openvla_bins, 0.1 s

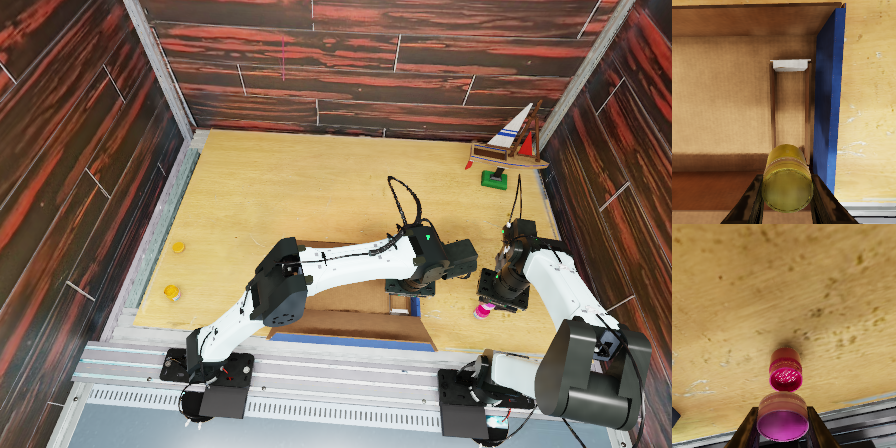R 358 183 849, -1 54 84, 93 31 -19, 31. L 153 138 831, 0 31 95, 100 8 -2, 31. Camera 883, 1 -55 -84

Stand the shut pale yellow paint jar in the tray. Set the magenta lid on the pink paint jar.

128 131 132 127 128 128 53 128 132 131 128 128 128 55
